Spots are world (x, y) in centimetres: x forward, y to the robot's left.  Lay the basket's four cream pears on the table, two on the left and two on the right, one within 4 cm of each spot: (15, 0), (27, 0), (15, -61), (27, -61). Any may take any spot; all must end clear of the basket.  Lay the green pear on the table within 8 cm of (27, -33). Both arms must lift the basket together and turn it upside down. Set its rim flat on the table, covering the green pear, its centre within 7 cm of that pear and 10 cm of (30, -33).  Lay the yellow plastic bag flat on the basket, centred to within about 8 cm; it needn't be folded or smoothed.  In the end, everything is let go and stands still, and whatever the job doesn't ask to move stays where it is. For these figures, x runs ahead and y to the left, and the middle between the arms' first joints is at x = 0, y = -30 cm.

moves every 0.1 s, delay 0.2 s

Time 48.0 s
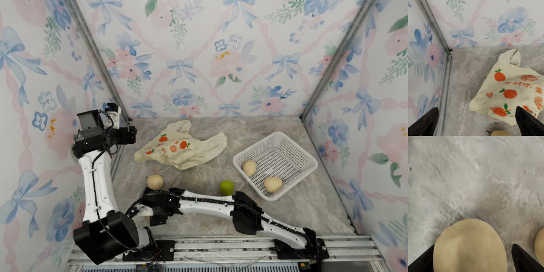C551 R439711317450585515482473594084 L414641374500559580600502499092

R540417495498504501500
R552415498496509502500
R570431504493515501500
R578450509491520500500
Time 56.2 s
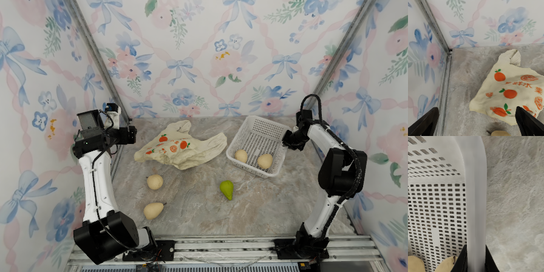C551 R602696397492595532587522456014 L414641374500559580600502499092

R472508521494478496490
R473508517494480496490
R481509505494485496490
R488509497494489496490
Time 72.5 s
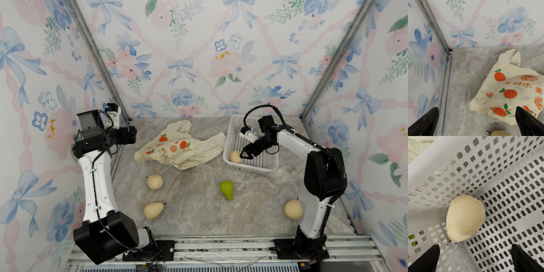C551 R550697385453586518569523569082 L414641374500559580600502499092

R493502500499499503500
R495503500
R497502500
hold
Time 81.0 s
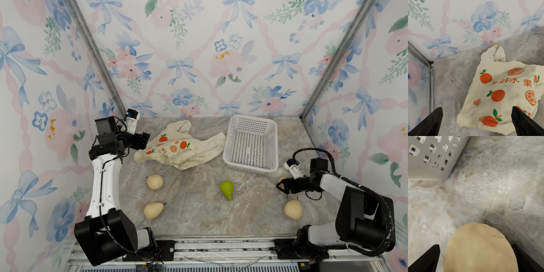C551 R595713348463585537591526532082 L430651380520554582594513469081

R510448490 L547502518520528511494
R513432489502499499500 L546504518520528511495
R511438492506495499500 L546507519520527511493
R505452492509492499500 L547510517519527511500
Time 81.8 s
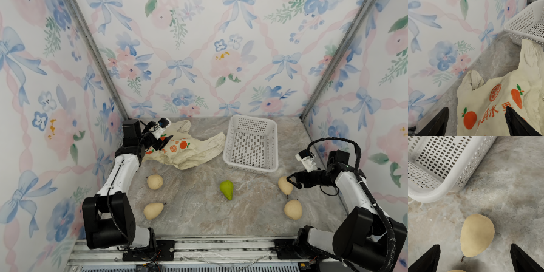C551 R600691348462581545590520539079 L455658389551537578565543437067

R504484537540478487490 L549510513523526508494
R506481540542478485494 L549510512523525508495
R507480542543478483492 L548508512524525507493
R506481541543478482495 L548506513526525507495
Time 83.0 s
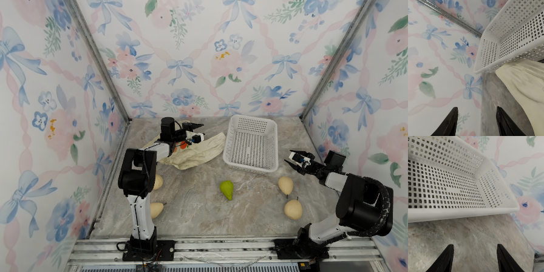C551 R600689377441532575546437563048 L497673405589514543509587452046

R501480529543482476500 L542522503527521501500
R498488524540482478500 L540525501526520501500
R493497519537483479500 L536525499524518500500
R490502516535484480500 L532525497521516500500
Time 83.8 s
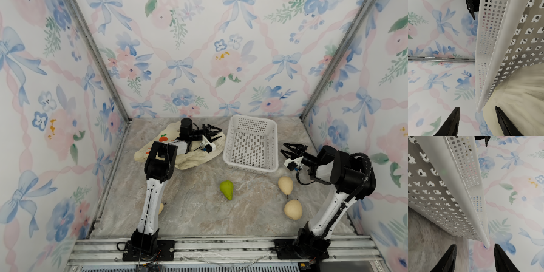C551 R597691390423507563505402517043 L519686409599503515498600495042

R502492505510499495500 L505508496502504500500
R503494505506500496500 L505508496
R503496505504501497500 L505509497
R503497506503501498500 L505510497
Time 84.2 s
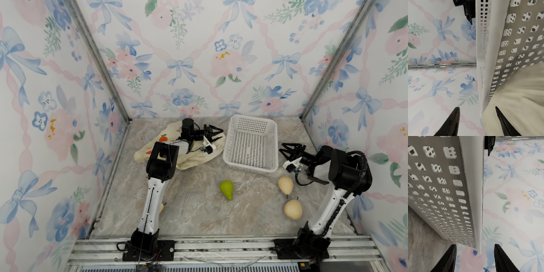C551 R595690390420504559498400504043 L521686409599502511498600502042

R503498505 L504509498
R503499504 L503506498
R502501502 L502502499
R501502501
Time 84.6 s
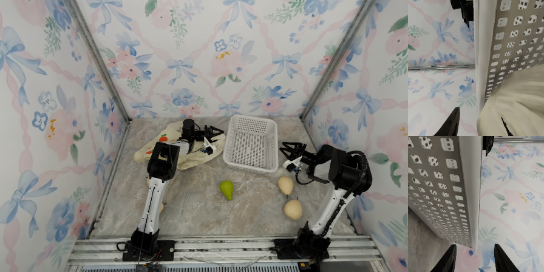C551 R596689391420504559496400501043 L522689408600502509498600501042

R501502501
R501501501
hold
hold
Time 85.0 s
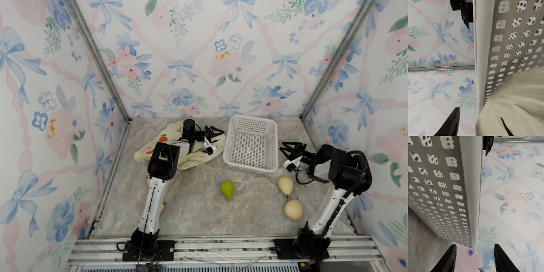C551 R596689392420504559496400501043 L522689408600502509498600502042

hold
R495501505500498500500 L507501501
R488501509499494500500 L515502501
R484501513499491500500 L521503502
R482501512499490500500 L523506502
R486502507498492501500 L516507503497497501500
R490504501497494501500 L508506505497496501500
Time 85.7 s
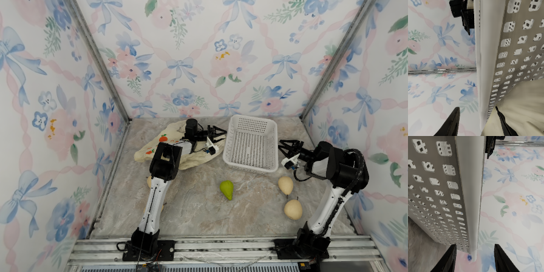C551 R593689395417504556495400500043 L527688408600501506498600504042

R493503498498496501495 L503504506497496501495
R494501498499497501495 L502504506497497501495
R496500497499497501490 L500503506498497501490
R498500497499497501490 L499503505498497500490
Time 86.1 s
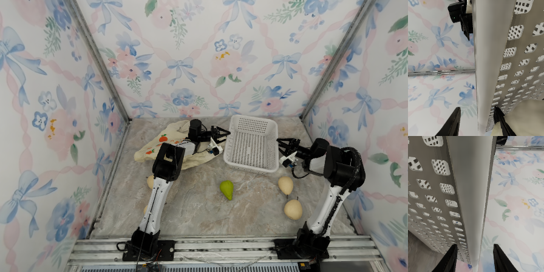C551 R591690397415504553495400501040 L530689408600502507498600503039

R499499497499498501490 L499503503498497500490
R499498497500498501490 L499501502499498500490
R498498497500498501490 L499500502499498500490
R498497497500497501490 L499500501499499500490
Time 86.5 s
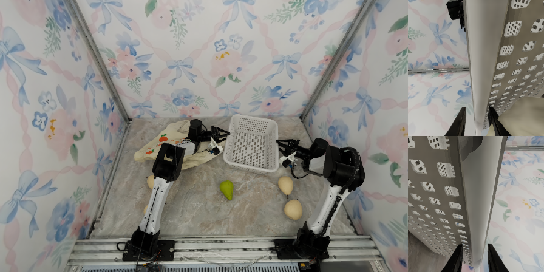C551 R590691397415505553495400501026 L530689409600503508497600502025

R498497496500497501490 L499500501499499500490
R497496496501497500492 L499500501499499500492
R497497497500497500494 L500500500499500500494
R497499497499498501495 L501500498500500500495
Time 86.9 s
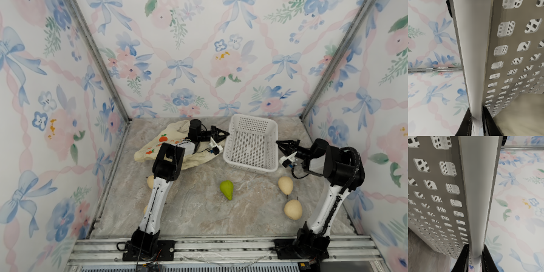C551 R591690397415504553496400501012 L530690409599503510497600502011

R497500497499498501495 L501500498500500500495
R497499497499498500495 L501500498500500500495
R497500497499498500505 L501500499500500500505
R497500497
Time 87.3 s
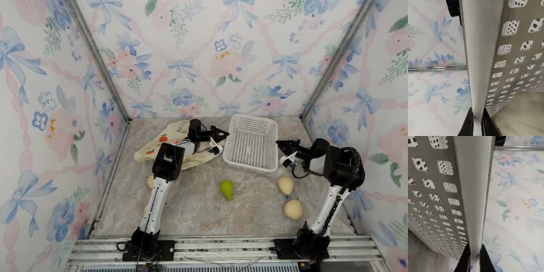C551 R591690397415504553496400501009 L530690409599503510497600501009

R497500497
R497500497
R497500497
R497500497
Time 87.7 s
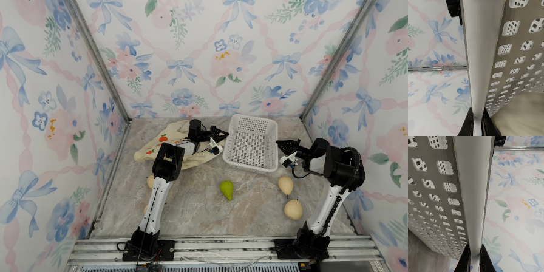C551 R591690397415504552496400501010 L530690409599503510497600501009

R497500498
R497500498
R498500498
R499483497 L499483499
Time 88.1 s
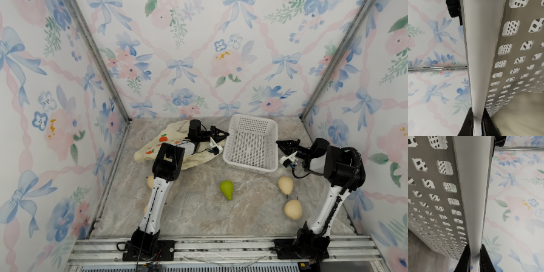C551 R591690397415505552495400501010 L530690409599503510497600501009

R501467497500500501500 L498466499
R501454497498500502500 L498452499498501500500
R501444498497500503500 L498441499497501500500
R500442498492500505500 L497439499492501500500
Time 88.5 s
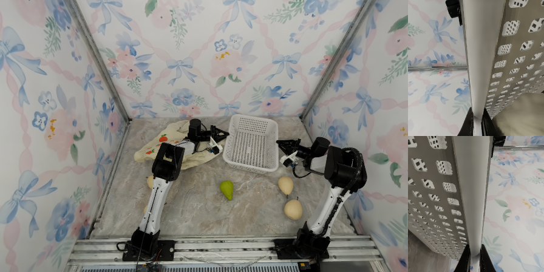C551 R591686396415505552496400504010 L530686409599504509497600498009

R500444499488500508500 L497441499486501501500
R499449499482501511500 L496445497480501502500
R498453497478501513500 L494448494476500502500
R497456495475501514500 L492452491473500502500
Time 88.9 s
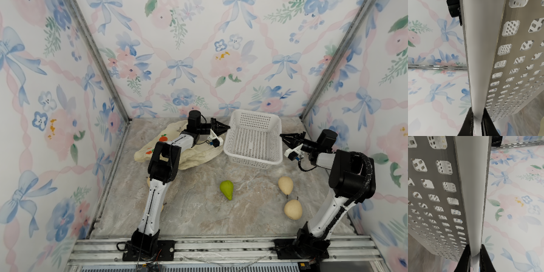C551 R590673395415506552501401512009 L529674409600505508496599490009

R495458494474501514500 L491452488472500502500
R494460493474501514500 L489453486472500502500
R493463492474501514500 L488454484472499502500
R491467490474501514500 L486457481472499502500
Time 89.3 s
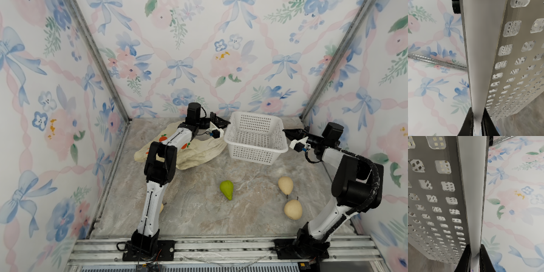C551 R589662393414507551513407535009 L528665406599510506493593464009

R490469489474501513500 L484458480472499501500
R488472487474501513500 L483460478473499501500
R488474486474501513500 L483462476473498500500
R487478485474501513500 L482465473473498500500
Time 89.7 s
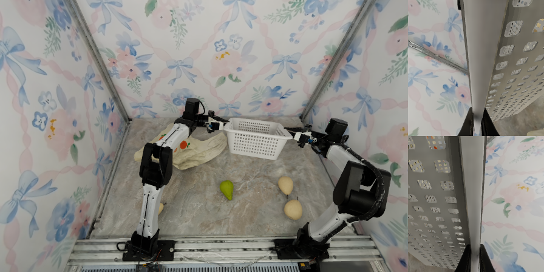C551 R587654389413509549525423559008 L525657401599515505491577436009

R486481485473501513500 L481470472472498500500
R486484484473501512500 L481474471472498500500
R486486483473501512500 L481477470473499500500
R485489482473501512500 L481480468473499500500
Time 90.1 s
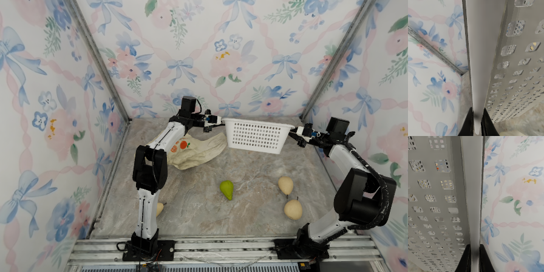C551 R583651384412511546532441574008 L521653395598518504492558419009

R485490482473501511500 L480481468473499499500
R484493481473501511500 L480483467473498499500
R484496479472501511500 L480485467472498499500
R484498479472501511500 L480485467472497499500
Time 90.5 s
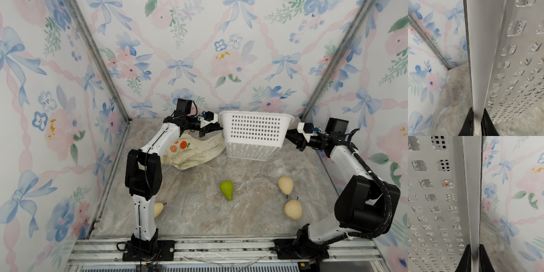C551 R578648377410513543537468587008 L516651385598522502495530405009

R484498478472501510500 L480485467472497499500
R484498478472501510500 L480485467472497499500
R484498478472501510500 L480485467473497498500
R484498478471500510500 L481486467472496498500
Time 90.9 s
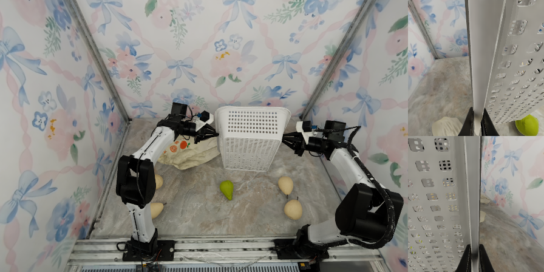C551 R574648371409514539538491592008 L511651377597524501499506400009

R484498478471500510500 L481487467472496498500
R485498479471500509500 L481486468472496498500
R485497478471500509505 L482487469472496497500
R485497478471500509500 L482487469472496497500
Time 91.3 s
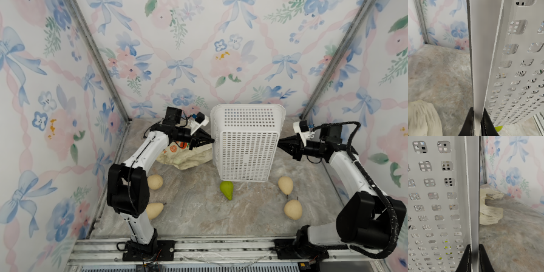C551 R568649364407517534537521590008 L505651367596527500507476403008

R485497478470500509500 L482488470472496497500
R486497479470500509500 L483488471472495497500
R486497479470500508500 L484488472472495496500
R487498480470500508500 L485490472471495496500
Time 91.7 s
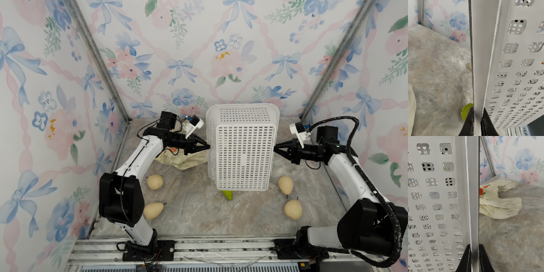C551 R564649357406519529534546582008 L501651359596528499514451414008

R488499481470500508500 L486492474471495496500
R489503482469500508500 L487497476471495495500
R490507483469500508500 L487500477472495495500
R491510485469501508500 L488504478472494495500
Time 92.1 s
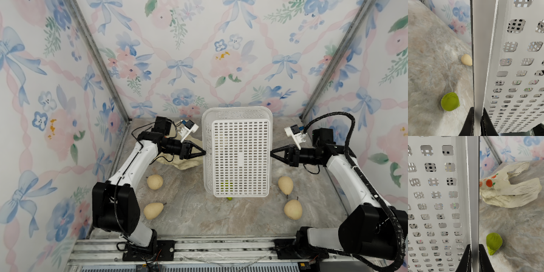C551 R559651351405521522531568567008 L497652351596529498520429432008

R492512487470501508500 L489505480473494495500
R493513489470502507500 L490507483473494494500
R494513492471502507500 L492507486474495494500
R495514495471503507500 L493507489474495494500
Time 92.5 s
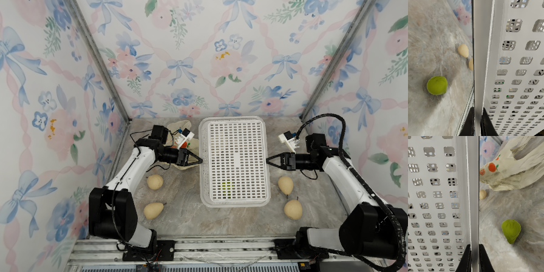C551 R556657345404523515528585544008 L494658345596529497525413457007

R496515497471503507500 L494507491473495494500
R498515501471504506500 L495506493473495494505
R499513503471504506500 L496505496473495493500
R501507505479504505500 L498499498480497493500
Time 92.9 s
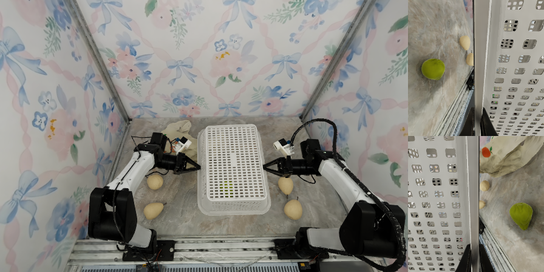C551 R555662342404524511526594522008 L492663342596529496527406479007

R502503505486503504500 L499494499487498492500
R502499505492503504500 L499489500493499492500
R502498506495502503500 L499488500496499492500
R502497506497502503500 L499488501498499492500
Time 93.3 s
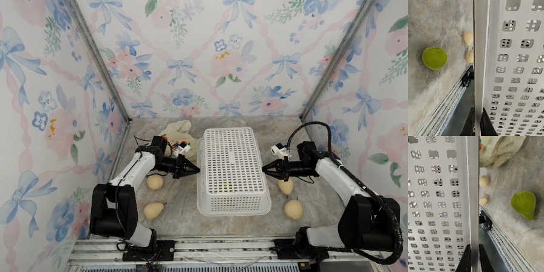C551 R554665341403524509524597504008 L491667341596529494529404497007

R502497507498502503500 L499488501499499492500
R502497506498502503500 L500488500499500492500
R502497506 L501488500500500492500
R502497505 L501489500501501493500
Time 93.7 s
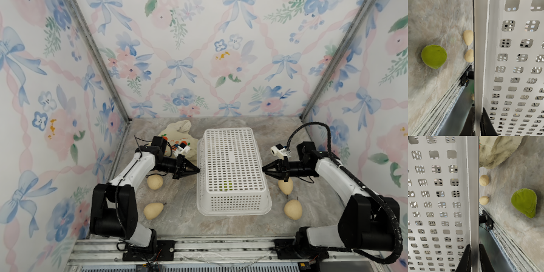C551 R554665341403524509524597500008 L491667341596528494528404500007

R501498504 L502490500501501494500
R502499503 L502492499502501495500
R502500503 L501494500502501497500
R502500502 L501496500
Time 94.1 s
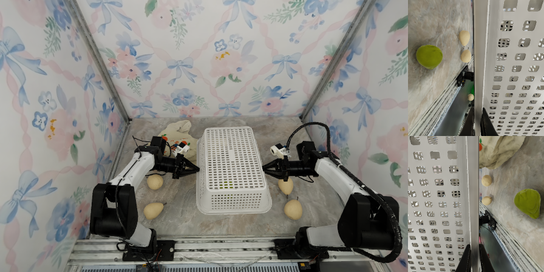C551 R554665342403521509521598499008 L491665341597524494524403502007

R502501502 L501498500
R502501502
R502501502
R502501501
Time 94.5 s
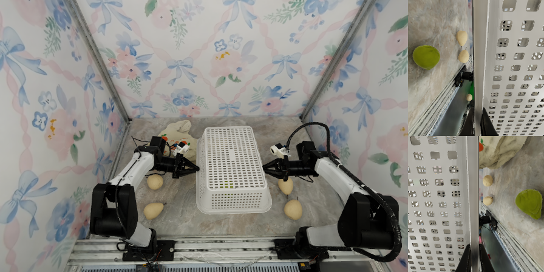C551 R554664342402520509520598499008 L491664342597522494522402502008

R502501501
R501502501
R501502501
R501502501
